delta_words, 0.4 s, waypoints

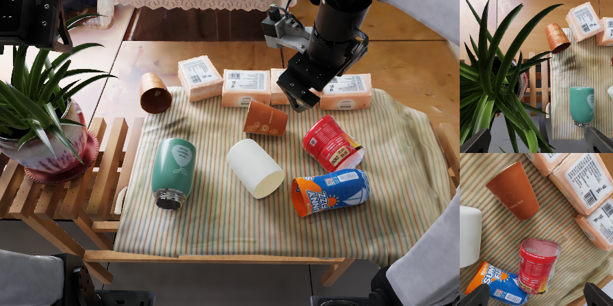R 139 384 416, 2 97 24, 70 -19 69, 92. L -267 256 367, 3 89 46, 100 -1 -4, 92. Camera 562, -1 81 59, 100 2 0

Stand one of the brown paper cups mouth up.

R left 81 down 74 away 45 tipnear 8 ccw 27 tipright 13
